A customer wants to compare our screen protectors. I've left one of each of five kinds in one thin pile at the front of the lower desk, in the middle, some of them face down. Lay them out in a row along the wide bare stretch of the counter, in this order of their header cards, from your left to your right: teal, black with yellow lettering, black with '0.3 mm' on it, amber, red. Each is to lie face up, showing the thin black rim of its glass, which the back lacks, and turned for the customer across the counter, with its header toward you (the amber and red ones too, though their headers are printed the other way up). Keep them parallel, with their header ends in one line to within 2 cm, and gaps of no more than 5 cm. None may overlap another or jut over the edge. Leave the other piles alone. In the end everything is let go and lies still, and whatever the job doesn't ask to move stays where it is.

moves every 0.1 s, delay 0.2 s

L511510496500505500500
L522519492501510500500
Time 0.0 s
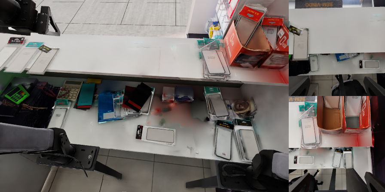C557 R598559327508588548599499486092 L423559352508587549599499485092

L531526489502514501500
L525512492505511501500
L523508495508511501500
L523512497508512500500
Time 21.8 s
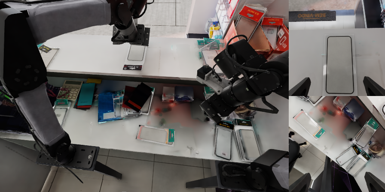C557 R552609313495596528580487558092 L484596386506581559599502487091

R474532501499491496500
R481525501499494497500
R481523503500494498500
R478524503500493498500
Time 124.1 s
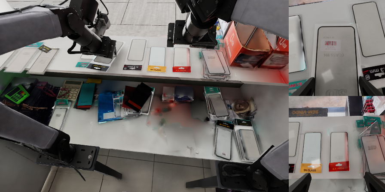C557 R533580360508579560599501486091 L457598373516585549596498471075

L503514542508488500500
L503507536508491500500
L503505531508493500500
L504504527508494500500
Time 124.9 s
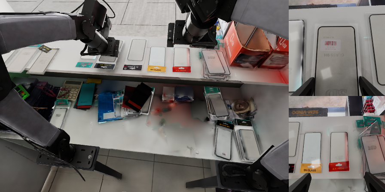C557 R533580360508579560599501486091 L457606383510583555599500483075

L501517514503496501500
L500518513503496502500
L501515511502497502500
L501512511503497501500
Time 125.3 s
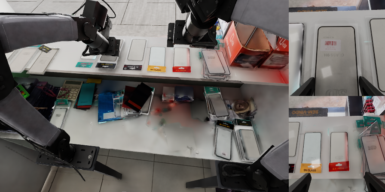C557 R533580360508579560599501486091 L457607384509582556599499484075

L501510511503497501500
L501510511502497501500
L501510510502497501500
L501510510502497501500
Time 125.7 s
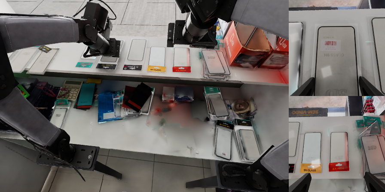C557 R533580360508579560599501486091 L457608385509582557599499485075

L501508509502498501500
L500504506
L500502503
hold
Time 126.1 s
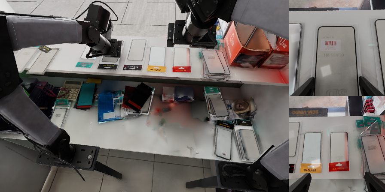C557 R533580360508579560599501486091 L458610387508581558599500486075

L500502499
L500502499
L500502499
L500502499
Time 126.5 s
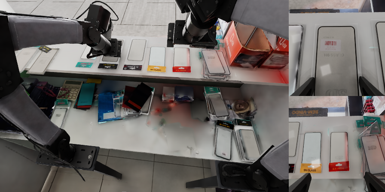C557 R533580360508579560599501486091 L458610387507580559599501487075

L500502499
L500502499
L500502499
L500502499
L500502499
hold
L500502499
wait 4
L500501499499500500517
L500501499499500500517
L500501498499500500511
L499501497
L499501497
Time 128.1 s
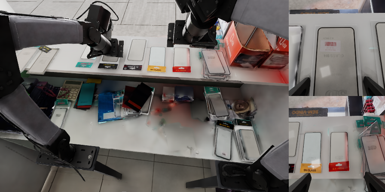C557 R533580360508579560599501486091 L458610388507580560599501487091

L499501497
L499497497
L499493497
L499481498
L499469499
L500455497
L500442499
L500445498503500499500
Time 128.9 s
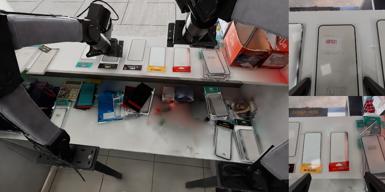C557 R533580360508579560599501486091 L457608387506582556599502487091

L499443492504500499500
L498442487504500499500
L499440487505500498500
L500446491506500498500
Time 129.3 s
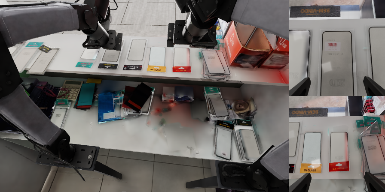C557 R533580360508579560599501486091 L457600386505584555599502487091

L500451491506500498500
L499456490505500498500
L499456491506500498500
L499454492507500498500
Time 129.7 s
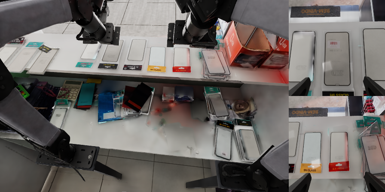C557 R533580360508579560599501486091 L457593384505584554599502487091

L500455494508500498500
L500456495508500498500
L500458495507500498500
L499458495507500498500
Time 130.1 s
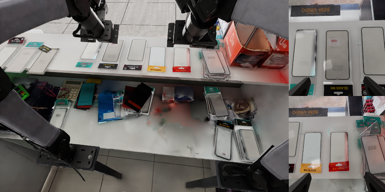C557 R533580360508579560599501486091 L457589382505585553599502487091

L499458495508499498500
L499461495508500498500
L499463496508500498500
L499464498508499498500
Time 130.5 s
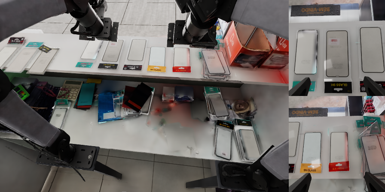C557 R533580360508579560599501486091 L457587381505585553599502487091

L499465499509499497500
L499465499509499497500
L499466500509500498500
L500469500508500498500
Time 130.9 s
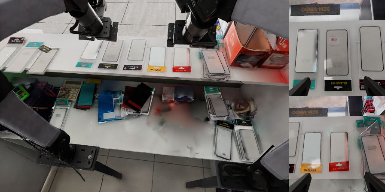C557 R533580360508579560599501486091 L457586380505585553599502487091

L500480501505500499500
L499494500
L498504500
L498505500
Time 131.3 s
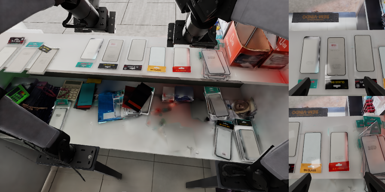C557 R533580360508579560599501486091 L457577380508580559599500487091

L499505501
L500504501
L500504501
L500504501
L500504501
L500504501
L500504501
L500504501
L500504501
L500504501
L500504501
L500503501
hold
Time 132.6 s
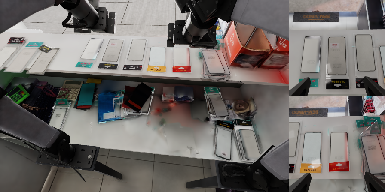C557 R533580360508579560599501486091 L457577380507580559599501487091

hold
hold
hold
hold
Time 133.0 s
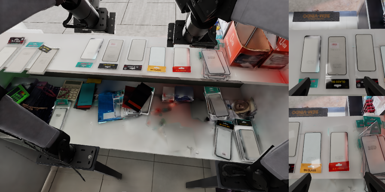C557 R533580360508579560599501486091 L457578380507581559599501487091

hold
hold
hold
hold
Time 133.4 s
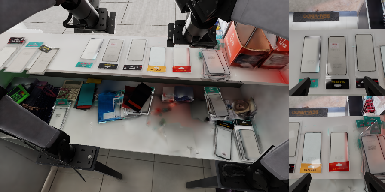C557 R533580360508579560599501486091 L457578380507581559599501487091

hold
hold
hold
hold
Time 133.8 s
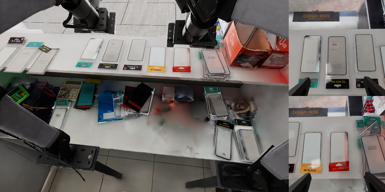C557 R533580360508579560599501486091 L457578380507581559599501487091

hold
hold
hold
hold
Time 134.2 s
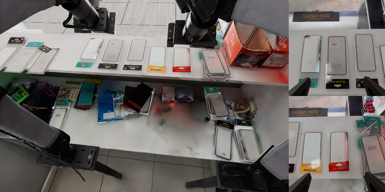C557 R533580360508579560599501486091 L457578380507581559599501487091

done
